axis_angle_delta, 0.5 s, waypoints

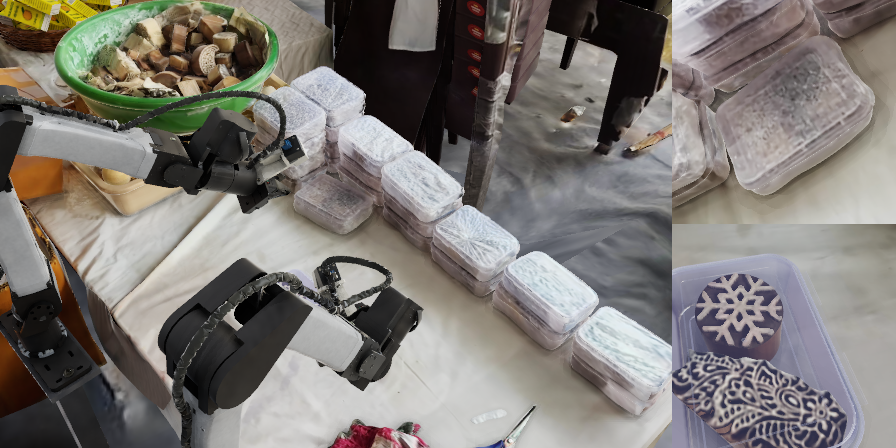R 343 -83 64, 30 81 -51, 94 -33 4, 0. L 438 137 156, 80 -1 -60, -32 -86 -41, 26. Camera -118 -596 917, 50 53 -68, 73 -68 0

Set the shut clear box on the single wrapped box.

right position: -0.6 -3.2 -2.9; rotation: 0.44 0.05 0.89 15.4
left position: 0.0 0.1 0.1; rotation: 0.65 0.33 0.68 0.5; gripper: 2.6
